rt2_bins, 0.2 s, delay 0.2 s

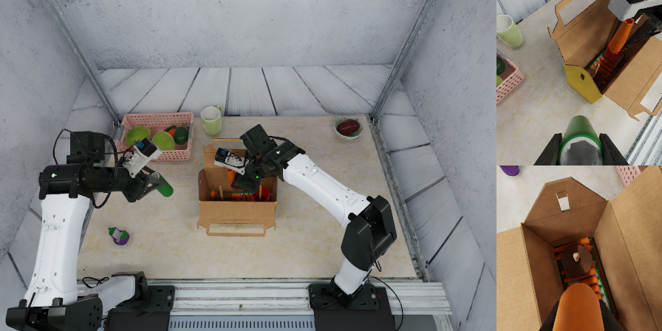R 293 12 212, 16 56 -81, 95 -30 -2, 29. L 244 218 312, 43 -55 -72, -76 -64 3, 35. Camera -140 -36 950, 55 1 -83, 0 -100 -2

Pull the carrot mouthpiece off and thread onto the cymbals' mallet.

0 128 128 128 128 128 128 255 128 128 128 128 128 128 255
